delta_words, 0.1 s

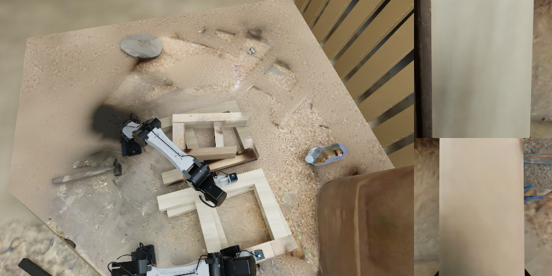R 124 1022 -8, 42 89 16, 27 4 -96, 53. L 45 1019 261, 38 91 14, 27 4 -96, 55. Camera 1106, 0 90 44, 100 0 0

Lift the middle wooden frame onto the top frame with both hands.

R right 32 up 20 near 2 tipaway 1 ccw 3 tipright 10 close 40 L right 21 up 14 near 6 tipaway 1 ccw 3 tipright 8 close 41
